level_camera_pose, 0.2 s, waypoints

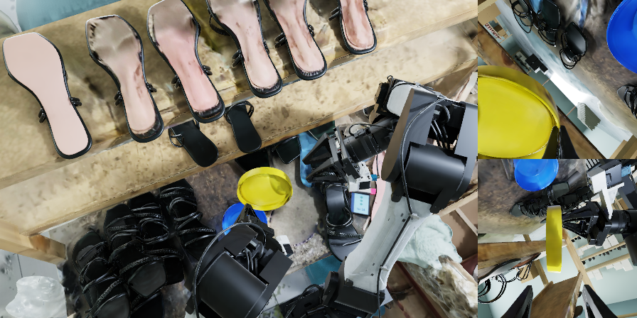R 151 745 285, -82 52 -23, -1 -42 -91, 52. L 21 848 224, 0 42 91, -59 73 -34, 4. Camera 1056, 0 92 38, 100 0 0
R538686321418552477499458409052 L505712306500542591441573466004

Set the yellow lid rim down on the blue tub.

R538686321418552477499458409051 L505711306500541591442574467000
